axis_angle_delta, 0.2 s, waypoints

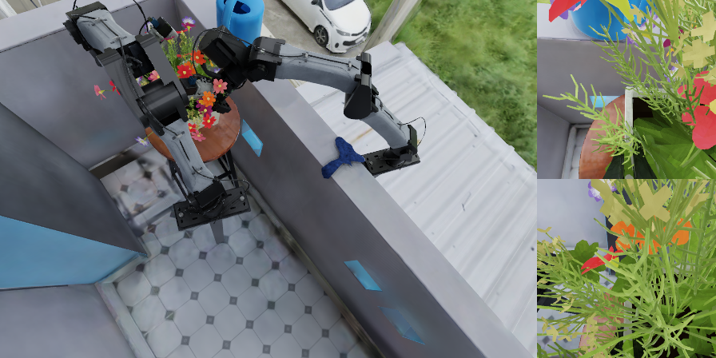R 217 302 157, -18 77 -61, 95 29 9, 8. L 371 313 156, 17 -79 -59, -95 -29 12, 8. Camera -194 317 777, 28 -23 -93, -31 -94 14

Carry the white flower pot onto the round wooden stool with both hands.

right position: -0.2 0.0 -0.8; rotation: -0.42 -0.53 0.74 0.4; gripper: 0.0
left position: -0.1 -0.3 -0.3; rotation: -0.82 0.53 0.21 1.0; gripper: 0.0
